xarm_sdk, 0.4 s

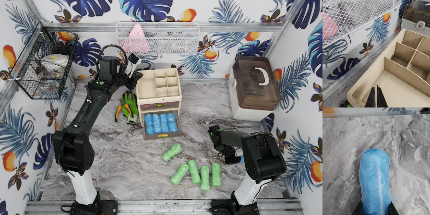R 227 -374 19, -9 -69 -72, -100 9 3, 27. L 530 113 295, 63 -64 -44, -73 -68 -4, 5. Camera -86 26 944, 56 -1 -83, -1 -100 1
right.set_servo_cartesian([227.1, -373.7, 19.3, 177.4, -43.8, -93.5])
right.set_gripper_position(243)
left.set_servo_cartesian([530.4, 113.0, 295.3, -174.7, -64.0, -51.5])
left.set_gripper_position(46)

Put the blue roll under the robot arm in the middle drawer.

right.set_servo_cartesian([241.0, -318.0, 73.6, 179.5, -42.8, -80.5])
right.set_gripper_position(194)
left.set_servo_cartesian([525.8, 115.8, 269.9, -181.8, -59.6, -44.7])
left.set_gripper_position(49)
